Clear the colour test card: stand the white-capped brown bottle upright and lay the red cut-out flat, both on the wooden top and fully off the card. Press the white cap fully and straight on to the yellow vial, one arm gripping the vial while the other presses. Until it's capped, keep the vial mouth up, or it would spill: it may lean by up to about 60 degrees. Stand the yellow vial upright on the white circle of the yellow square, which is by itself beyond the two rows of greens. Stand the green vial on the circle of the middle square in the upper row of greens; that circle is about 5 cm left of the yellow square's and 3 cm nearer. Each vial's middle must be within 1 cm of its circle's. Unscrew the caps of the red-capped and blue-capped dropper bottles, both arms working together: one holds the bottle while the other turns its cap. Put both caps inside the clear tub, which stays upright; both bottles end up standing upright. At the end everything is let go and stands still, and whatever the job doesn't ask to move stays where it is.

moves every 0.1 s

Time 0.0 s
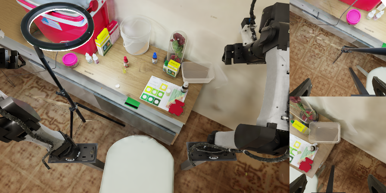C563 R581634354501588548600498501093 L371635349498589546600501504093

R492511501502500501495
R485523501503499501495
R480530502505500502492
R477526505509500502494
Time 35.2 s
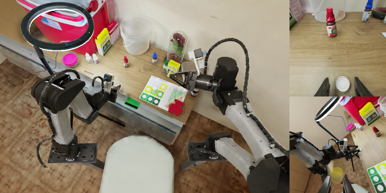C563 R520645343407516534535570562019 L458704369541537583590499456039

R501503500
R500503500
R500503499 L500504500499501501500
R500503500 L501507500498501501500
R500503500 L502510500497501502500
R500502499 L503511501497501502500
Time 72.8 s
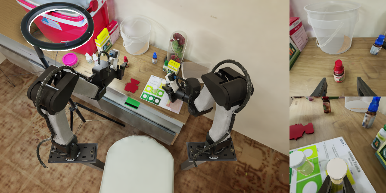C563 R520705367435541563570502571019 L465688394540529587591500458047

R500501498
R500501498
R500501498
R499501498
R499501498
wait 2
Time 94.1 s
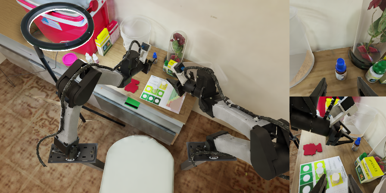C563 R522672360433534566566487574034 L503688402556533576580499441048

R474474478524478505500 L500498500
R478479480521481505500 L500498500
R485484485516486504500 L500498500
R487487485514488503500
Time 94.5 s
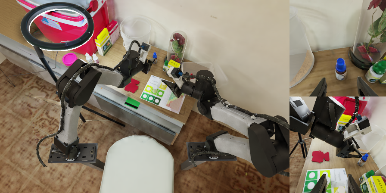C563 R517668356423523559555477580034 L503688402556533576580499441048

R489488486513489503500
R490490486512490502500
R491492486511490502500
R491492486510490502500
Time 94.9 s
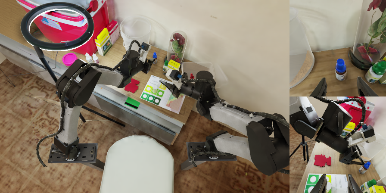C563 R514666354418518555549472582034 L503688402556533576580499441048

R491493486510490502500
R492494487509492502500
R494495489507494502500
R497495491506495502500
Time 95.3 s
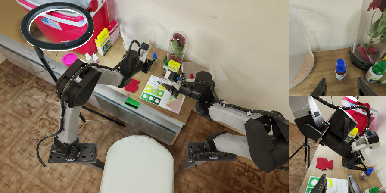C563 R512665353415515551545468583034 L503688402556533576580499441048

R499496492505496501500
R499498493505497501500
R500498493504497501500
R500498495504498501500
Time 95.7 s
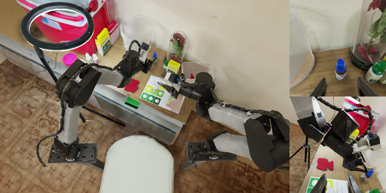C563 R511665352414514550543466584034 L503688402556533576580499441048

R500497497503498501500
R500497498
hold
hold
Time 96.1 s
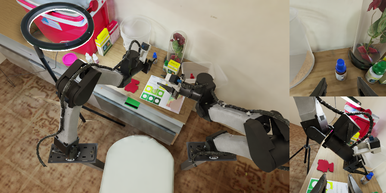C563 R511664351413512549542465584034 L503688402556533576580499441048

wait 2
L505512507499500501500
L509523514
L514535521498500502500
L515553522496500503500
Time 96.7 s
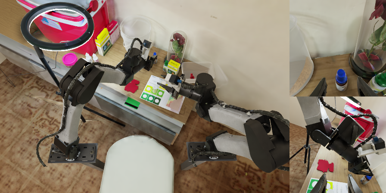C563 R511664351413512549542464583034 L506688407557530577580499441048

L512559517494500505500
L510553514494500504500
L507539510496500503500
L506532508496500503500
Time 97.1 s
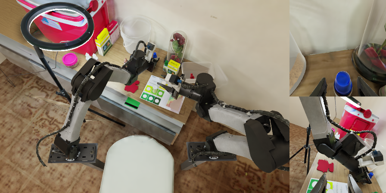C563 R511664351413511549542464583034 L509697411556532576580499441048

L503529503496500503500
L501529501495500503500
L499530498495500504500
L499529498495500504500
L499529498495500504500
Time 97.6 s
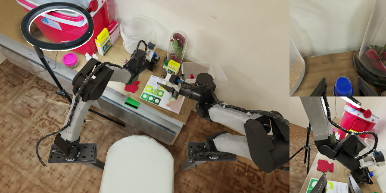C563 R511664351413512549542464583034 L510698412557532576580499441048

L499529498495500504500
L499527498495500504500
L499518498496500503500
L500506499499500501464
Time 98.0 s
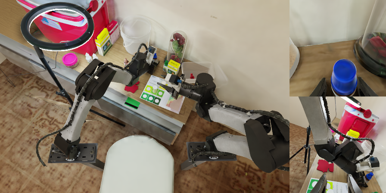C563 R511664351413512549542464583034 L510706411555538574580499441040

L501497501501500500465
L501495502501500499481
L500496502501500499486
L500475500504500497486
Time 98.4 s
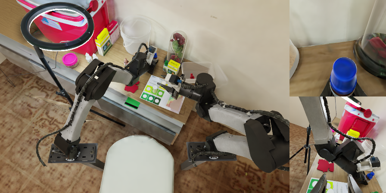C563 R511664351413512549542465584034 L510705411555538574580499440027

L499455497507500496486
L496446486509500495490
L494439475512501495490
L494442467513501495490
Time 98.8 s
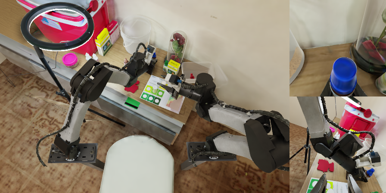C563 R511664351413512549542465584034 L508698406556535575580500440027

L495451465514501496490
L493462463513501497490
L492467463512501498490
L491467464512501498490
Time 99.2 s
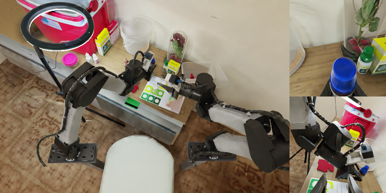C563 R511664351413512549542465584034 L506694393558531576579504438027

L492463464513500497490
L493462464514500497490
L494463463514500497490
L494464463514500497490
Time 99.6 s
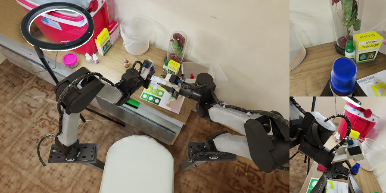C563 R511664351413512549542465584034 L504690381559526577577510437027

L494465463514500497490
L494466466513500497490
L494468471513500497490
L494470476511499497490
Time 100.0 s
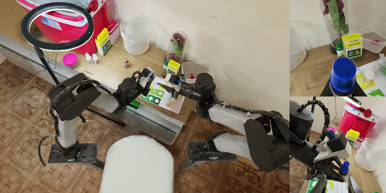C563 R511664351413512549542465584034 L504685370561520577576516436027

L494474485509499497490
L495477487508499497490
L495479489507499497490
L495481487507499498490
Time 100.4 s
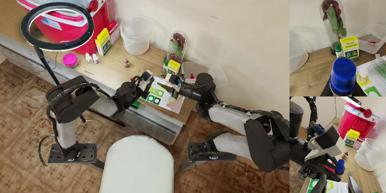C563 R511664351413512549542465584034 L503683366561516578575519437027

L496481487506500498490
L495480489506500497490
L495480490506499497490
L495481490506499497490
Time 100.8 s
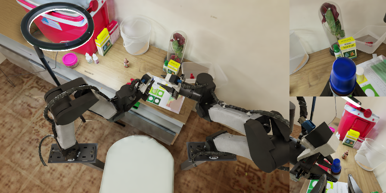C563 R511664351413512549542465584034 L503682363561515578575521437027

L496483490505500497490
L495483493505500497490
L495484496504499497490
L495484497504499497490
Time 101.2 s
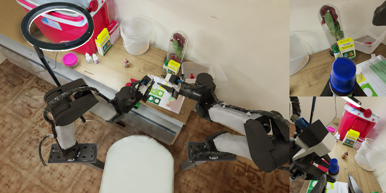C563 R511664351413512549542465584034 L503681361561513578575522438027

L495485497503499497490
L495485497503500497490
L495485497503500497490
L497488497503500497490
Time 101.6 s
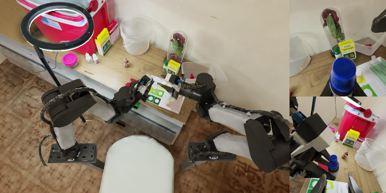C563 R511664351413512549542465584034 L503679361561511579576522438027

L498493499
hold
hold
hold
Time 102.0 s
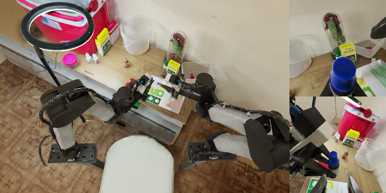C563 R511664351413512548542465584034 L502677361561509579576521439027

hold
R489501504499498499500
R478503507497495499500
R470503510497493498500
R466498513498493499500
R471493511500494500500
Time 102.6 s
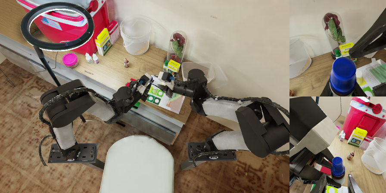C563 R503667353411517542536468588034 L502677361561509579576521439027

R475494509500495500500
R482496507500496500500
R485497506500497500500
R490497504
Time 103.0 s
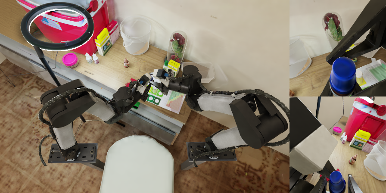C563 R499667355410517540533469589034 L502677361561509579576521439027

R492497503
R494496502
R494496502
R494496502
R494497502
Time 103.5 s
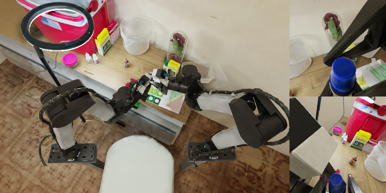C563 R498667356410517539533469589034 L502677361561509579576521439027

R495497502500499500466
R497499501500499500466
R498499501500500500478
R499499501500500500478
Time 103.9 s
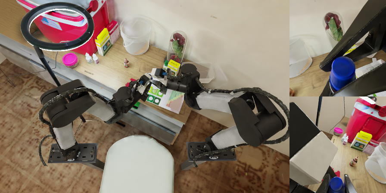C563 R497666356409517538532469590023 L502677361560509579577521439027

R499499500500493497478 L502501499500508503490
R499499499500486495490 L502501498500516506490
R499500497501479493490 L505501496500524509490
R500502491500474492490 L507504492499529511490
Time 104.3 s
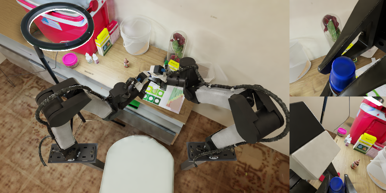C563 R496665357406521528520467592023 L501676363568510573570524432027

R502505488499472491490 L509507488499531513490
R504506486498472491490 L511509487498532513490
R505506485499472491490 L512509486498533513490
R506505484499472491490 L512509485498533513490
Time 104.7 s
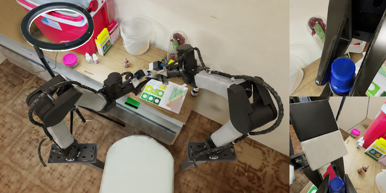C563 R495665358405531505494467594023 L501676364582516555549530418027

R506506482498471492490 L512509482497534513490
R507505479497470492490 L511509481497535513490
R508504477496470493490 L511509479497535513490
R510503475496470493490 L511508476497536512490
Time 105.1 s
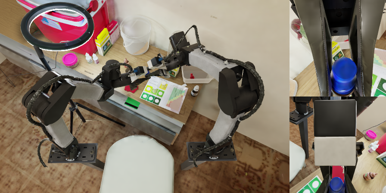C563 R495666359411542482467469589023 L500677365590527535525534410027

R511498474495478496490 L511507474496530509490
R512493473495486499490 L511506474496523505490
R511491474494493501490 L511506475497517502490
R508488481495496502490 L508505482497511501490
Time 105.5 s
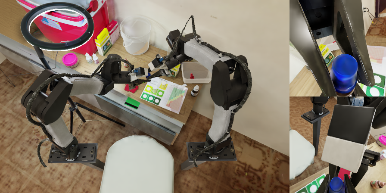C563 R497666355416545469454471584023 L502677361593532519508535407027

R506485486496498502490 L506504488497508500490
R506482488497499503490 L505504491497506500490
R505480490497499503490 L504504493497504500490
R505479491498500503490 L503505495497503501490
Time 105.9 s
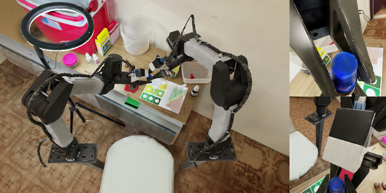C563 R497665353417545467452474584023 L503677359594531515503534406027

R504480492499500504490 L502504497
R504482494500500504490 L501505498
R503484495500500504490 L500503498
R503486495499500504490
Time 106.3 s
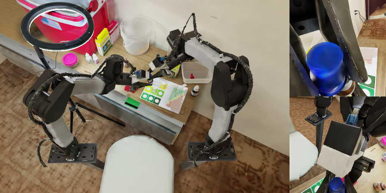C563 R497663353417545467452474584023 L503679357594533510499531405027

R503487494499500504490 L498497505502497499490
R503488494498500504490 L498497506502497499490
R503489493498500503490 L498497505502497499490
R502492493497500502490 L498498505501497500490
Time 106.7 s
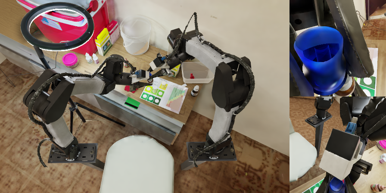C563 R497660352416543467452471583023 L504678357594532511500532405027

R502497495497500501490 L498499504
R501501497 L498499503
R501503498 L499499501
R501503499
